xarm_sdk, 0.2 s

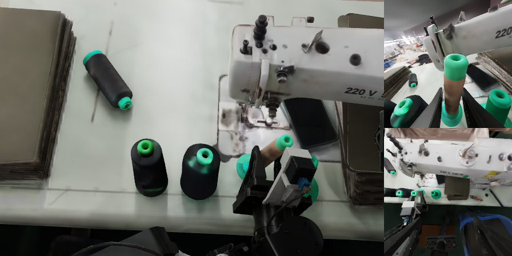R 273 -275 318, 50 -1 -86, 0 -100 1, 95. L 339 -122 128, 100 1 -7, -1 -96 -27, 36. Camera -1 -4 849, 48 0 -88, 0 -100 0
right.set_servo_cartesian([272.9, -274.8, 317.8, 179.2, -30.3, 0.4])
right.set_gripper_position(850)
left.set_servo_cartesian([339.5, -122.2, 127.8, -105.2, -73.6, -74.8])
left.set_gripper_position(323)

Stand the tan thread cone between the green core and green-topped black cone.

right.set_servo_cartesian([272.8, -274.7, 317.9, 179.2, -30.3, 0.4])
left.set_servo_cartesian([334.5, -115.7, 111.6, -93.3, -79.3, -82.4])
left.set_gripper_position(197)
